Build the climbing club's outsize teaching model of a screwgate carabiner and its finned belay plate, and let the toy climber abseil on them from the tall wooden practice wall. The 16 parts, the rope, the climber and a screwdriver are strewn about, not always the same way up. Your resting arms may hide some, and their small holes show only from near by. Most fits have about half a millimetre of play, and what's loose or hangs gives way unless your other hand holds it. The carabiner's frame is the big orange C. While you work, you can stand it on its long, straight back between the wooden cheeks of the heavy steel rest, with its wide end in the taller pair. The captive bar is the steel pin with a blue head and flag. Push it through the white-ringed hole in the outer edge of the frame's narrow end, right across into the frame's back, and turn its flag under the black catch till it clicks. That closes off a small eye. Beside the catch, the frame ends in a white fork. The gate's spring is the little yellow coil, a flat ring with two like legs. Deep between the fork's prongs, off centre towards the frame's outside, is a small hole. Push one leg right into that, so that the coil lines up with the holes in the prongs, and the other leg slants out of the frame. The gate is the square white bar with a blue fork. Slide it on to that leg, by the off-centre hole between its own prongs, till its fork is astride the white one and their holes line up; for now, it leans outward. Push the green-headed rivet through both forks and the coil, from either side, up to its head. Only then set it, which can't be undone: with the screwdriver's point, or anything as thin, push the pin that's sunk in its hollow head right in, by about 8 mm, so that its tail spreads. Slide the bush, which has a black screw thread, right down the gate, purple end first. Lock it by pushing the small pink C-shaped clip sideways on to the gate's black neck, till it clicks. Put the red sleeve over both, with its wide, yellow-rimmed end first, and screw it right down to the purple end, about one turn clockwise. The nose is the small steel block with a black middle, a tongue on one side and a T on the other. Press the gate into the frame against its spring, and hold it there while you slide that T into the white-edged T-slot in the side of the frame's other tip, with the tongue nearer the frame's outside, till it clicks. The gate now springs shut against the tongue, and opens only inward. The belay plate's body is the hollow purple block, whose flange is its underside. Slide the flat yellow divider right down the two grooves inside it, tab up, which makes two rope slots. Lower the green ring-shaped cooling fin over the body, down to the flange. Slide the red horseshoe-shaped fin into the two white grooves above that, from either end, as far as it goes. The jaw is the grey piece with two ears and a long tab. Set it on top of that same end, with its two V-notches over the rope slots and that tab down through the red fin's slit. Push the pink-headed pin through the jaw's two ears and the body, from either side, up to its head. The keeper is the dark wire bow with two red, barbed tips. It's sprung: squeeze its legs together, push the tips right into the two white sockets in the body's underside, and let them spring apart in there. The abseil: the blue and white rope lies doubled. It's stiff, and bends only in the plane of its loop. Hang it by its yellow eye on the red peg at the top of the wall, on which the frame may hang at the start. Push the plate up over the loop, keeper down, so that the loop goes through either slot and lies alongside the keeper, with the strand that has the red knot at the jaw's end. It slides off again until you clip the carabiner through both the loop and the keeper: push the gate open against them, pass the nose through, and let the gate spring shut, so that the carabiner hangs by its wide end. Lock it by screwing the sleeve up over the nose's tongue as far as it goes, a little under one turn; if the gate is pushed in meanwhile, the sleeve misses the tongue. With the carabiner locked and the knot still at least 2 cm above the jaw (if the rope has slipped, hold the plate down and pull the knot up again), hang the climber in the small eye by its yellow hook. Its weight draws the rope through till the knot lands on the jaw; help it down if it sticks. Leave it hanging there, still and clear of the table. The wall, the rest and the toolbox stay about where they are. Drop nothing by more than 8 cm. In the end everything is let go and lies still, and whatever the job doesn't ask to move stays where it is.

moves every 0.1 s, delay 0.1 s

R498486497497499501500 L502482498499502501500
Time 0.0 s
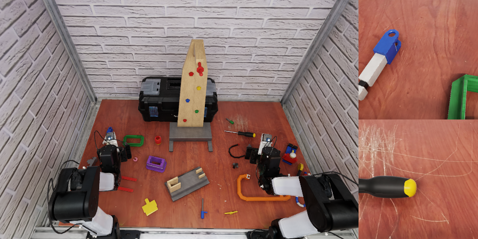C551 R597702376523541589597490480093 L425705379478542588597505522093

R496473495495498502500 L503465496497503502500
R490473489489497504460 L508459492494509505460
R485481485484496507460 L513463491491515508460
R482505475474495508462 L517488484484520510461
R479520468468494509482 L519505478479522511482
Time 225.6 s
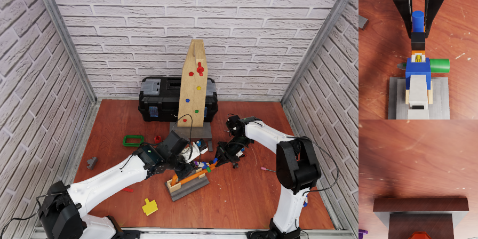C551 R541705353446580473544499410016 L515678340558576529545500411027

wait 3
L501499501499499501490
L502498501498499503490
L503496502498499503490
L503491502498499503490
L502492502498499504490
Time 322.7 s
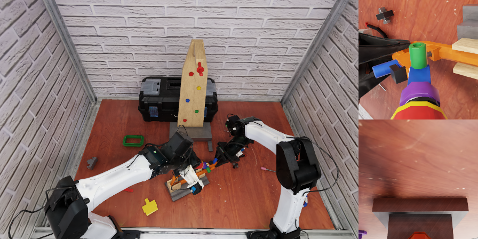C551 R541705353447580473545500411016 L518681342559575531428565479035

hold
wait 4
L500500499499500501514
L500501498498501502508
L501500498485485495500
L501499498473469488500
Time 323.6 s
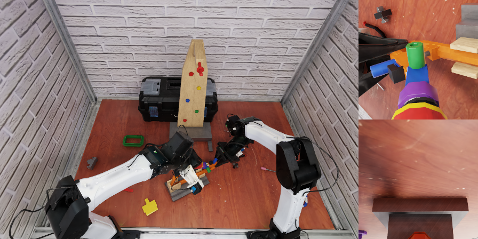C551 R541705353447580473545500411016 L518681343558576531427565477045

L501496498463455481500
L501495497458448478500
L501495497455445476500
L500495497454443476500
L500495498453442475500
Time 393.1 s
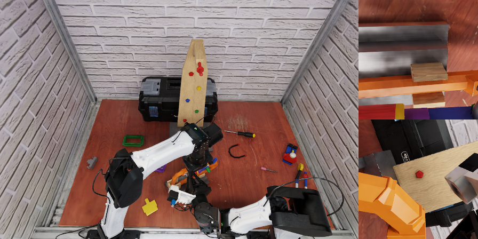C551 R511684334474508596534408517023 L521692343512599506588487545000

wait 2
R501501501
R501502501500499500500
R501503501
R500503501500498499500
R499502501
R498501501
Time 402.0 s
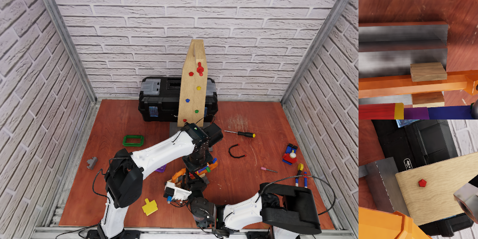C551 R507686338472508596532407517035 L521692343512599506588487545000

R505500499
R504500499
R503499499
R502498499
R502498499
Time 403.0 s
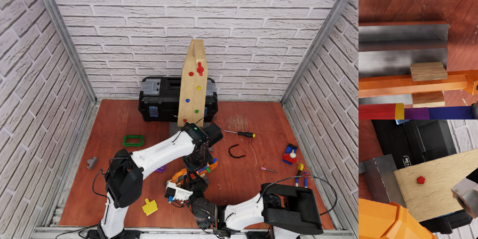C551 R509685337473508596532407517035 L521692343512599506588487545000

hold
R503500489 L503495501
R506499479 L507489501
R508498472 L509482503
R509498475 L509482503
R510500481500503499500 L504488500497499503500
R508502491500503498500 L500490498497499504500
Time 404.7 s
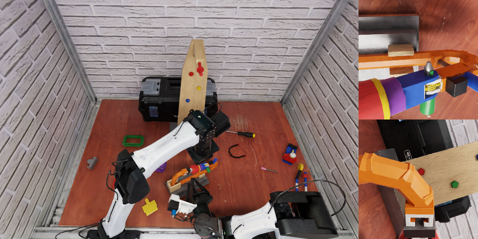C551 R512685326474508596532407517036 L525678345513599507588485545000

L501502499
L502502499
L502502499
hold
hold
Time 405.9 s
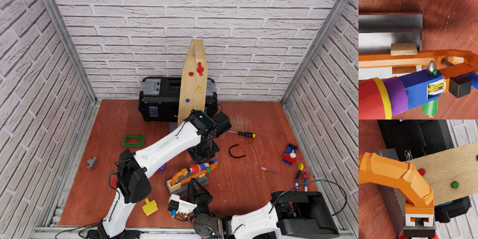C551 R512684326472509596532407518032 L524679345511599506588488547027

R488479500490485502488 L457505520498481501528
R488487500488483499488 L457497518500480499521
R489494499488484497489 L462492514502482498507
R490495498487483497491 L462493513502481498500
R491497498485482497493 L460498512501480499500
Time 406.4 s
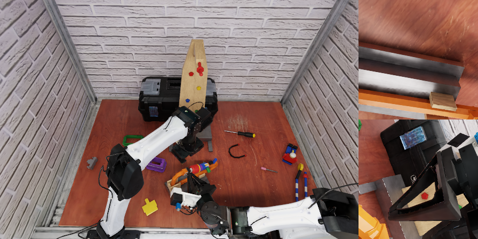C551 R509672328458516589535412533010 L509684352504600501575496566066

R493500497486484497495 L464500509501482499500
R494499498484483499500 L463502508502480499500
R494500497482481499500 L463504506502478499500
R495502497485485499500 L472501504503483499500
R494501496484484500500 L471504509503482500500
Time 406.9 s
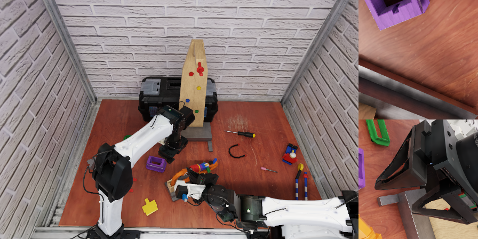C551 R510668330445529578530420552000 L494688355501600499556500583066

R492503496483483500500 L469509511503481500500
R494503497485485500500 L471510509503483500500
R494501498485485502500 L465509511502482501500
R492501497485484502500 L464507512503483500500
R491500498485484503500 L459508511503482500500
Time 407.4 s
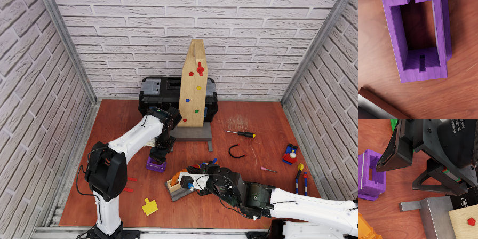C551 R510668332435541564523430568000 L483694358499600497537503593066

R491499497488487502500 L468504507503487500500
R488502500486484503500 L482498504504493500500
R487506507483481503500 L494494503504498500500
R486510518480479503500 L497493500504499499500
R484512520480476504500 L497493499503499500500
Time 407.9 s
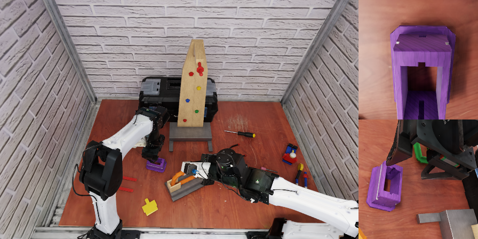C551 R509667339427547550518444581000 L474698361499600496524504597066

R481515518481472506500 L497493499503499500500
R481518517482471507500 L497494498
R483520515483472507500 L498497498
R484520512484473508500
R486520508486475508500
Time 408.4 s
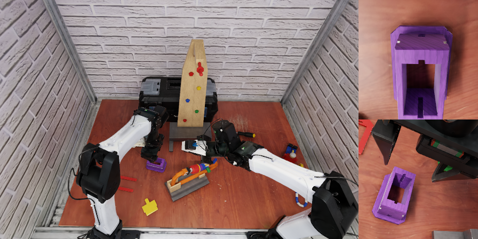C551 R505674354417552522503464593000 L473696360499600499523501597066

R488521506487477509500
R489523504487479508500
R490525503487480508500
R491527501487481508500
R492528499486482508500
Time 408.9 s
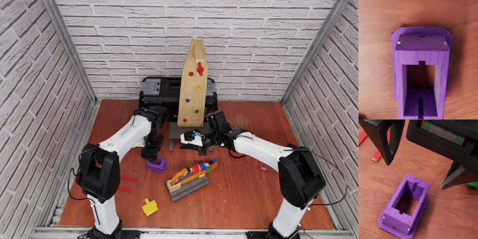C551 R501683362412547498486478597000 L473696360499600499523501597066

R492528496486483507500
R493525494487485506500
R495521491488487506500
R498513490490490505500
R499512490491492505500
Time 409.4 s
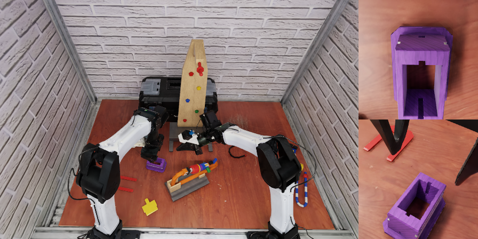C551 R498692365411542481474487596000 L473696360499600499523501597066

R499511492491493504500
R498513493491493504500
R498515494491493504500
R499515493491493503500
R500515492491494503500
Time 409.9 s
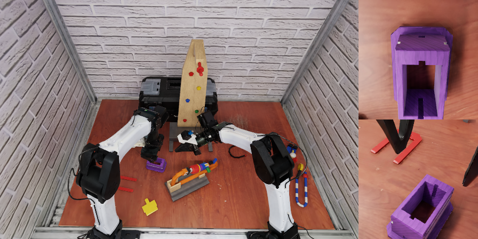C551 R497695365411539475469490595000 L473696360499600499523501597066

R500513492491494503500
R501510492492495503500
R501508493492496503500
R502506492493497503500
R502506492493497503500
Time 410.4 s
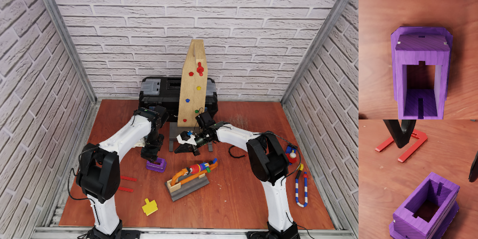C551 R496697365412538472467492594000 L473696360499600499523501597066

R502506493493497503500
R502506493494497503500
R502506494494498502500
R502504495496498501500
R501501497
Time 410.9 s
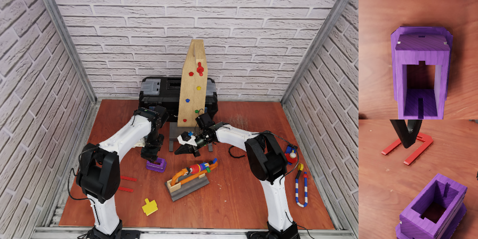C551 R496698364412534468465496594000 L473696360499600499523501597066

R501501498
hold
hold
hold
hold
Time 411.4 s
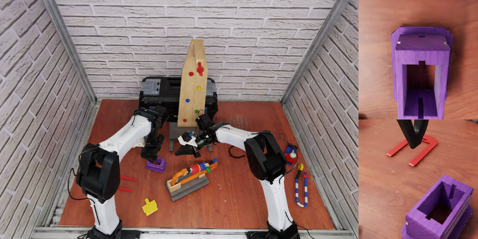C551 R496699363412533467464497593000 L473696360499600499523501597066

hold
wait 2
L500515500
L500527500500501500500
L501534501
L503523505
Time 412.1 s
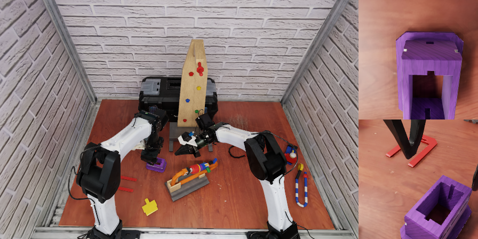C551 R496698363412533467464497593000 L473701359498600497523503597066

L504517508503502498500
L504514508504502498500
L503515506503502498500
L502515505
L502512505
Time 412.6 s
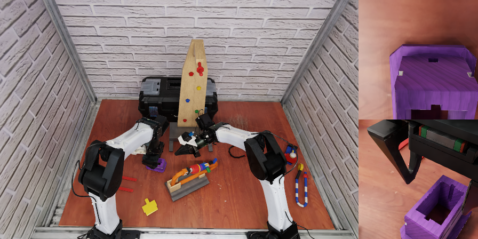C551 R496698363412533467464497593000 L473709359498600498523503597066

L502510505
L502508504
L501509504
L501509503
L501507503
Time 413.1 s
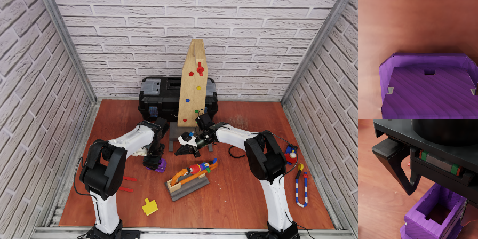C551 R496699363412533467464497593000 L473713359499600499523501597066

L501503503
L501501503
L500500502
hold
L500500501500501500460
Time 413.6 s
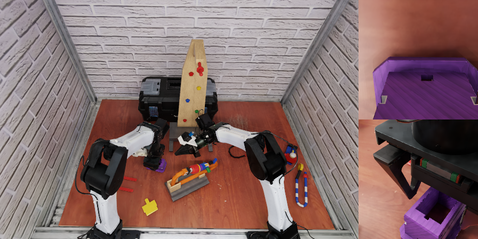C551 R496699363412534467464497593000 L474715360499600499524501597066

L500500501500501500460
L500500501500501500460
L500500500500500500460
L500500501500500500460
L500500501500500500460
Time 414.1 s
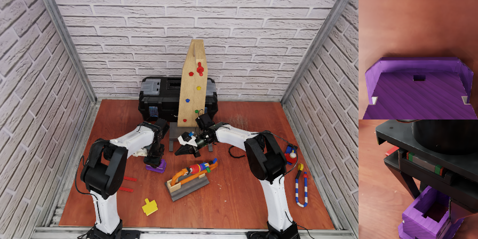C551 R496699363412534467464497593000 L474715360499600500524501597042

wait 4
L499485499500504500490
L498471498500508500490
L497470495500515500490
L497473493501521500490
L495479489501524500490
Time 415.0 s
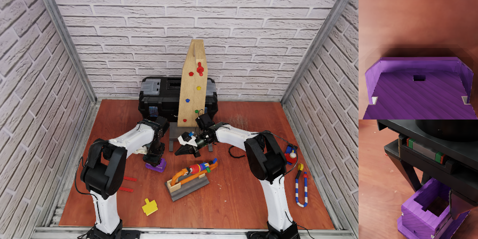C551 R496699363412534467464497593000 L474712360498600498533502594042

L495481490501526499490
L494484489502527499490
L493486488501528499490
L494487487501528499490
L494486490502528499490
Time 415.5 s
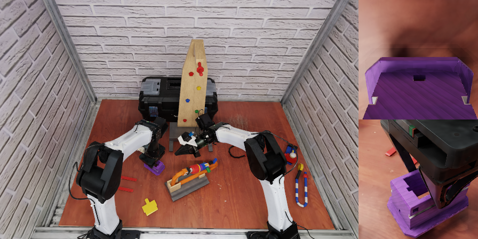C551 R496699363412534467464497593000 L472709357498600498561503579042

L494487490502528499490
L494487490502528498490
L494487490502528498490
L493487490503528498490
L494487490503528498490
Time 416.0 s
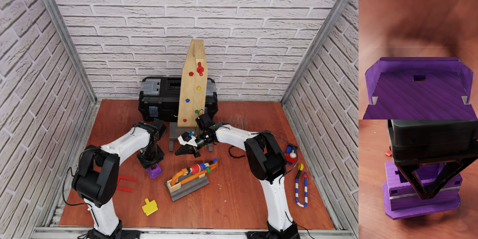C551 R496699363412534467464497593000 L470708353498600498584503554042

L494487491503528498490
L495494493503526498490
L496500494503523498490
L497502496503517498490
L500501501504510497490
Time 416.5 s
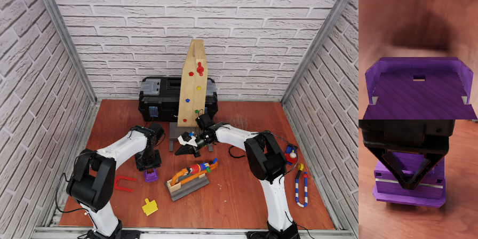C551 R496699363412534467464497593000 L468710349498600496597503525042

L501499505505505497490
L501500505505502497490
L501501505505501497490
L501502504504500497490
L501502505504499498490
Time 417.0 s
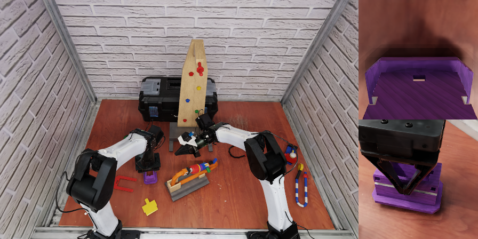C551 R496699363412534467464497593000 L468713348498600497598503518042

L502500505504499498490
L501498504504499498490
L501497503503499498490
L501497503503499498490
L501496503503499498490
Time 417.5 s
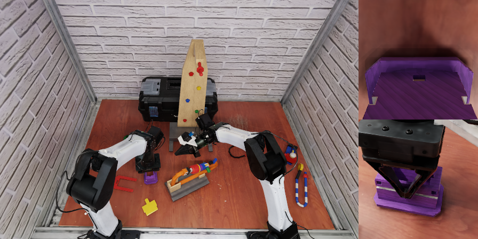C551 R496699363412534467464497593000 L468714349498600498598502518042

L501496503503499498490
L501496502
L500495502
L500495502
L500495502
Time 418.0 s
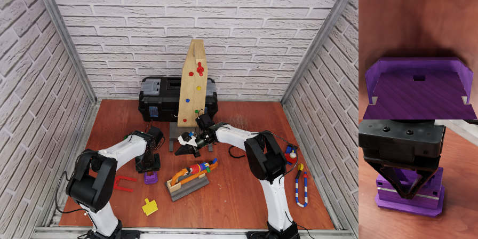C551 R496699363412534467464497593000 L468714349499600500598501518042

L501498501
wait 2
L500502500
L500503499
L501505499
L501506499
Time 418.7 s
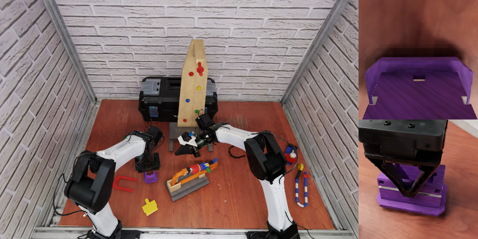C551 R496699363412534467464497593000 L468713350500600501598500518042

L501506500
L501507500
L501506499
L501505499
L501504499
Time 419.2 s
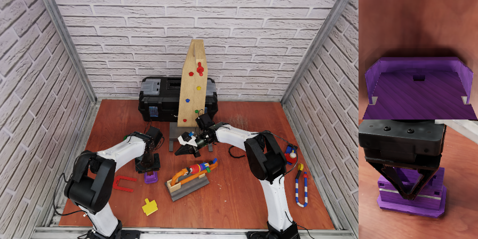C551 R496699363412534467464497593000 L468714350500600502598500518042

L501504499
L501504499
L501504498
L501504498
L500504499
L500504499
L499504499
L500503499
L500503499
L500500500500500500490
hold
L500499500
L500498500
L500497501
L500497501
L500497501500500500525
L500497501500500500524
L500497500500500500523
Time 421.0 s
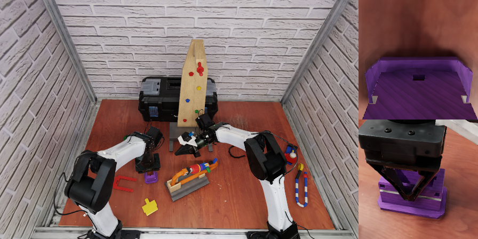C551 R496699363412534467464497593000 L468715350500600502598500519053

L500497501
L500496501
L500497501
L500497501
L501497501
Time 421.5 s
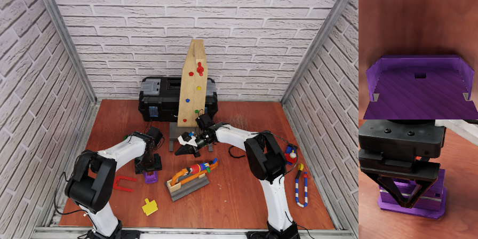C551 R496699363412534467464497593000 L468715350500600501598500519065

L501498501
L501498501
L500498501
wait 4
L500482498
L499466496499499499500
L497463484495494498468
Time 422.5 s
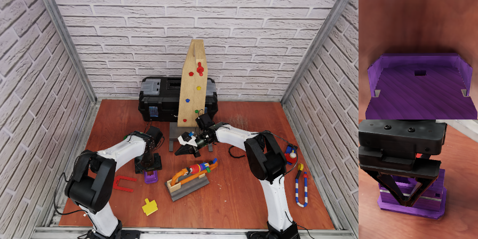C551 R496699363412534467464497593000 L468712350500600501598500519065

L494471470490489496468
L491487456483486496481
L490497451480484496500
L490501452480484496500
L492503455482485496500
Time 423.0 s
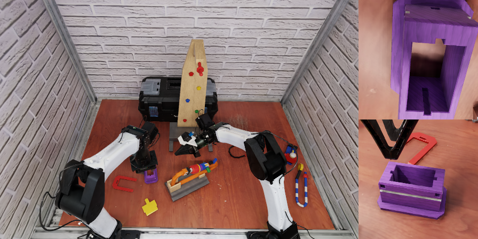C551 R496699363412534467464497593000 L467702342506600493595497531033

L494501462484487496500
L496502472489491498500
L497502476490493498500
L496503477491493498500
L496502478491493498500
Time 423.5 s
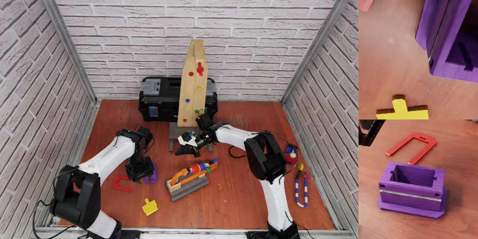C551 R496699363412534467464497593000 L465701333512598481591497542033

L496502479491494499500
L497502480492494499500
L496503480492495499500
L495503480492494499500
L496502483493495499500
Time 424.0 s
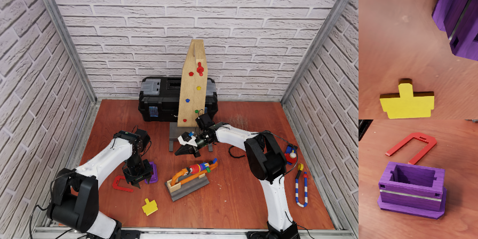C551 R496699363412534467464497593000 L465701328515596477588498548033

L497503485493497500500
L498503488494498500500
L498503489495498500500
L498503490495498500500
L498504490495498501500
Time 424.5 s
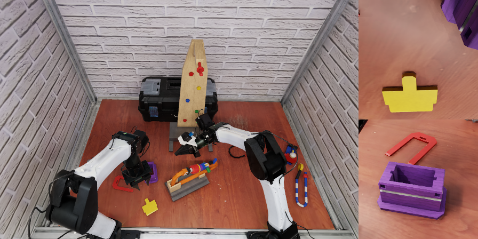C551 R496699363412534467464497593000 L465701327516595475587498550033

L498503491496499501500
L498502494
L499501497
hold
hold
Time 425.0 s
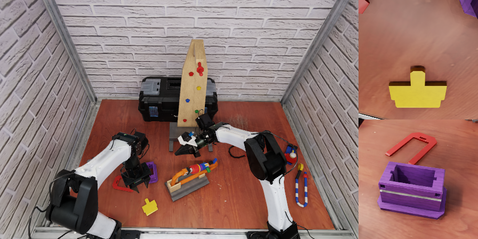C551 R496699363412534467464497593000 L464702324516595472586501551033

hold
L503515496
L505527492
L507533492
L508524501503501498500
L510520507505500498500
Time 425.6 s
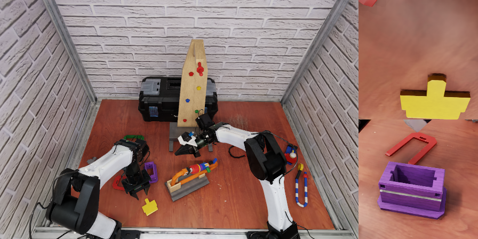C551 R496699363412534467464497593000 L463708319515593468586504551033

L509520507505500498500
L509521503503501499500
L508519503503501499500
L507513506503501499500
L506511506503500498500
